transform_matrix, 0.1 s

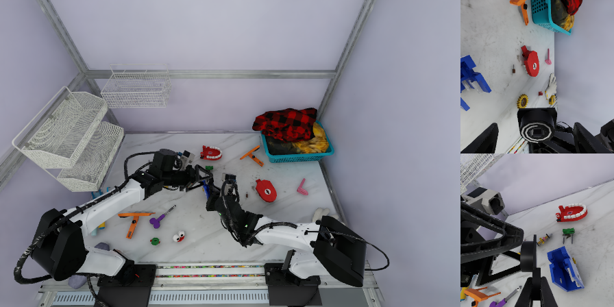R 266 -9 194, 85 44 -29, 26 -83 -50, 8. L 296 20 208, 24 -83 -50, -4 -52 85, 75. Camera -105 -70 883, 62 -1 -79, -1 -100 1
right matrix: 0.455 0.259 0.852 0.266 -0.348 -0.829 0.438 -0.009 0.820 -0.495 -0.287 0.194; gripper: 0.008
left matrix: 0.970 -0.037 0.240 0.296 0.185 -0.525 -0.831 0.020 0.157 0.850 -0.502 0.208; gripper: 0.075

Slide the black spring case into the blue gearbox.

right matrix: 0.466 0.293 0.835 0.248 -0.170 -0.896 0.409 -0.022 0.868 -0.333 -0.368 0.158; gripper: 0.000
left matrix: 0.974 -0.010 0.225 0.291 0.181 -0.559 -0.809 0.040 0.134 0.829 -0.542 0.216; gripper: 0.076
